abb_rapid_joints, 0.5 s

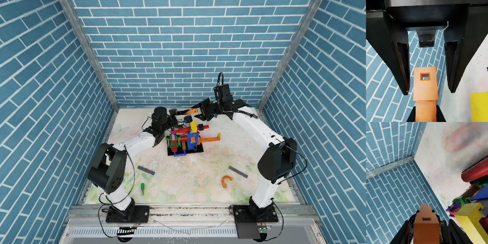R joints 23 104 101 -37 -33 83, 428 -25 289, 38 74 -55, -51 -33 -79, 45. L joints -27 97 63 27 23 56, 430 11 278, 63 -77 -11, -52 -31 -80, 20. Camera -123 35 861, 64 0 -77, 0 -100 -1
T_ROB_R: MoveAbsJ [23.0,104.0,101.0,-36.6,-32.5,83.0], vmax, fine, tool0;
T_ROB_R: g_MoveTo 44.7;
T_ROB_L: MoveAbsJ [-26.8,96.8,62.9,27.4,23.2,56.3], vmax, fine, tool0;
T_ROB_L: g_MoveTo 19.8;

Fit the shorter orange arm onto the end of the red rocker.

T_ROB_R: MoveAbsJ [22.9,103.8,101.2,-35.7,-32.0,83.6], vmax, fine, tool0;
T_ROB_R: g_MoveTo 44.5;
T_ROB_L: g_MoveTo 0.0;
